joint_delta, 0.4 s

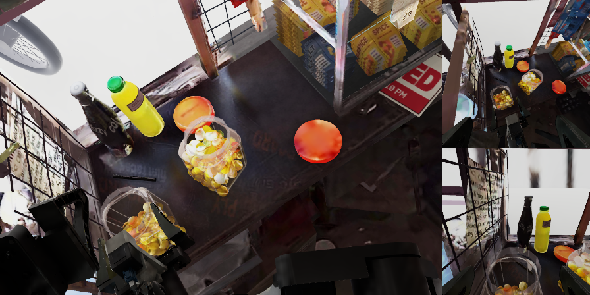R joints 80 120 58 68 63 -6, 232 205 173, 96 29 4, 29 -96 1, 91. L joints -17 59 111 -91 -8 -14, 175 199 425, 78 -10 -62, -4 -99 11, 92. Camera 16 -8 744, 46 7 -88, -24 -95 -21

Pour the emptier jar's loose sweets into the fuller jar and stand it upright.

R483554531519483506501
